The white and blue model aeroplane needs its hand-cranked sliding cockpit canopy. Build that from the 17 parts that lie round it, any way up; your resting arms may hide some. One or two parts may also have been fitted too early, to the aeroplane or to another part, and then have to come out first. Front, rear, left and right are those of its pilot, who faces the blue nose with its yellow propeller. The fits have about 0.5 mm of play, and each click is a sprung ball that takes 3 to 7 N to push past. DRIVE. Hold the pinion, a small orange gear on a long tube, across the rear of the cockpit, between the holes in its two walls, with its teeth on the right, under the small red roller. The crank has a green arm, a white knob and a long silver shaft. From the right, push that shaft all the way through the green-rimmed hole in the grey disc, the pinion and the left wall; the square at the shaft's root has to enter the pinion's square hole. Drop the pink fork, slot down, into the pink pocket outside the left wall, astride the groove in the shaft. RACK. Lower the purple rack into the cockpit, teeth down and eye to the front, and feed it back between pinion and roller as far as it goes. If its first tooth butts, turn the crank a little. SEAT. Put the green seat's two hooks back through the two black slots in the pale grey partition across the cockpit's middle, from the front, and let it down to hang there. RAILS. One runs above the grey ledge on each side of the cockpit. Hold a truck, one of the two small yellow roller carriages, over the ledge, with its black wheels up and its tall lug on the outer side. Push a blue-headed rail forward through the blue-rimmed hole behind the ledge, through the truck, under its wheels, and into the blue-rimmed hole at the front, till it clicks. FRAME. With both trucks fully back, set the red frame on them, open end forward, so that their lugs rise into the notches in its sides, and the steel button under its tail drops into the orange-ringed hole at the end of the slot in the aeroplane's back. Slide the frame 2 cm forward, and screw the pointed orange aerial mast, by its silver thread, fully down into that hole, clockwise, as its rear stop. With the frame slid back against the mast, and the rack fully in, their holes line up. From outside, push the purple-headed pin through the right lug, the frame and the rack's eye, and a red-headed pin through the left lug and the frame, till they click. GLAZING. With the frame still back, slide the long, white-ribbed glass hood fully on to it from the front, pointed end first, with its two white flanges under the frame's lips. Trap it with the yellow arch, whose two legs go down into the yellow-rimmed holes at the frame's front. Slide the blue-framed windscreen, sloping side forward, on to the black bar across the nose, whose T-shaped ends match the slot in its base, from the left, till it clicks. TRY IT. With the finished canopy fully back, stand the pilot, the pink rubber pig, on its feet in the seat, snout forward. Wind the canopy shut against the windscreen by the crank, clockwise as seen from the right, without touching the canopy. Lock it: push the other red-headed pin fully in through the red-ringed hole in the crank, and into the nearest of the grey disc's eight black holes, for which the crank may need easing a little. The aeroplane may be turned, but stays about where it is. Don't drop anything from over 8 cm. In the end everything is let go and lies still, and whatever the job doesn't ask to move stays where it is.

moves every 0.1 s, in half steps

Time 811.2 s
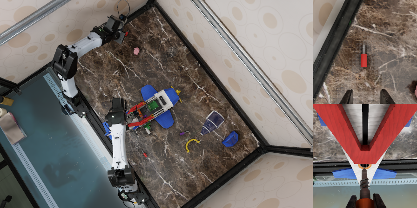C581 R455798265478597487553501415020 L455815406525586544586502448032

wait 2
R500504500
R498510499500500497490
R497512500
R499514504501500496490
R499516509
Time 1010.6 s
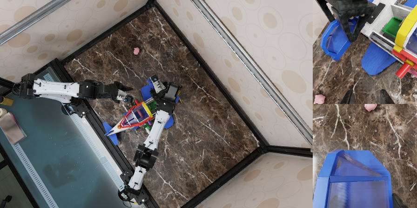C581 R506803322466573559586499551058 L474792312572568516476546414031

R493534500504494505490
R496522499505494503490
R498510499505494503490
R498502496505494503490
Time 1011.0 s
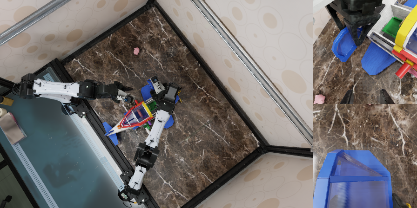C581 R506808322466573559586499551058 L474792312572568516476546414031

R498496496505494503490
R495496494504494505490
R495494494502494504490
R495494494501496506490
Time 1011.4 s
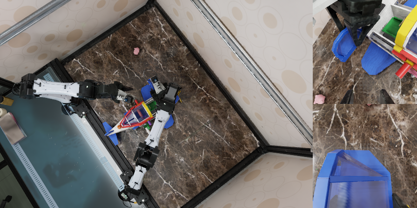C581 R506808323466573560586498551058 L474792312572568516476546414031

R494492491501494506490
R496494492501496506490
R494494491501496506490
R494494491501494506490
R494494491501496506490
R494492491501496506490
R494492491501494506490
R494492491501496506490
R496492492501496506490
R494492491501496506490
R496492492501496506490
R494490491501496506490
R494490491501496506490
R496490492501496506490
R497490490501496506490
R495490489501496506490
R494490491501496506490
R494490491501496506490
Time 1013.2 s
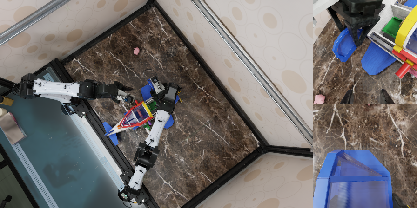C581 R506809323466573560586498551058 L474792312572568516476546414031

R494490491501496506490
R496490492501496506490
R494490491501496506490
R494490491501496506490
R493492493501496506490
R494492491501496506490
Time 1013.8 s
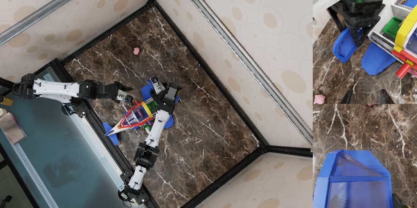C581 R506809323465572560586498552058 L474792312572568516476546414031

R496490492502496504490
R496490492
R497488493
R496488495
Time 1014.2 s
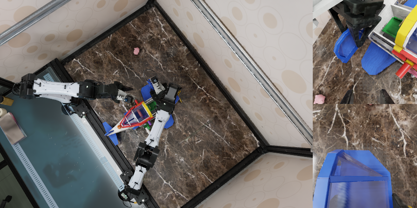C581 R506809322465572559586499552058 L474792312572568516476546414031

R496486495
R496482492502494504490
R494476491504494505490
R494476491504494505490
R494478491502494504490
R497478490502494504490
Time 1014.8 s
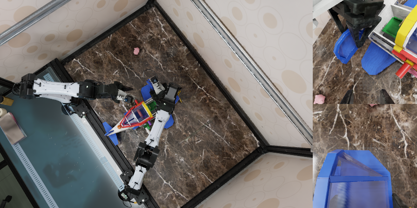C581 R505809322464572559585499553058 L474792312572568516476546414031

R497478490502496504490
R499478492
R499478492
R499478492
R499478492
R499478492
R499478492
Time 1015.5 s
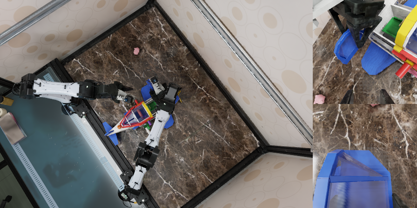C581 R505809322463572559585500553058 L474792312572568516476546414031

R500478493
R502480494
R502480497
R500480500
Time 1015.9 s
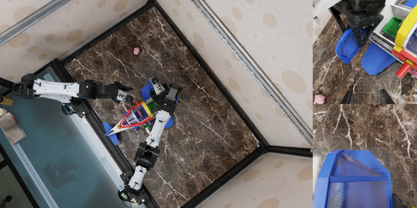C581 R505809321461572558584502554058 L474792312572568516476546414031

R500480500
R500480500
R500480500
R500480500
R500480500
R500480500
R500480500
R502480501
R502482501
R500486503
R500490503
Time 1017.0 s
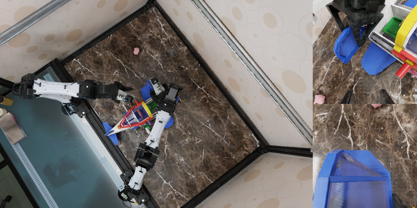C581 R505808321461571559584501554058 L474792312572568516476546414031

R502492501
R502492501
R502492501
R500492503
R503492502
R502492501
R502494501
R502494504
R502496504
R504496508501502496490
R503496507
R503496507
R504498508
R503498507
R503498507
R504498508
R504498508
R503498507
R503498507
R503498507
R503498507
R503498507
R505498506
R507498505
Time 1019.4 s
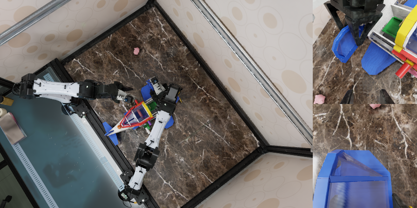C581 R505807321462571559584500554058 L474792312572568516476546414031

R505500503
R503502502
hold
hold
R502504501
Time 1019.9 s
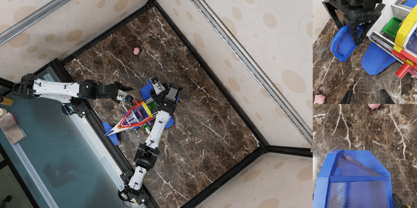C581 R506806322463571560584499553058 L474792312572568516476546414031

R500504500
R500504500
R500504500
R502504501
R502504501
R500504500
R500504500
hold
R500504500
R500504500
R500504500
R500504500
hold
R500504500
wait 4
R500508500
R500510500499500502490
R500510500
R500510500
R498510499
R500510500
R500510500
R498510499
R497510500
R498510499
R500512500
R500512500
R498510499
R498510499
R498510499
R498510499
R498510499
R498510499
R498512499
R498510499
R498512499
R497512498
R497512498
R497512498
R498512499
R498512499
R498510499
R497510498
R498510499
R497512498
R498510499
R497510498
R500510497
R498510499
R498510499
R497510498
R497510498
R497510498
R497510498
R498514496
R498518496495500504490
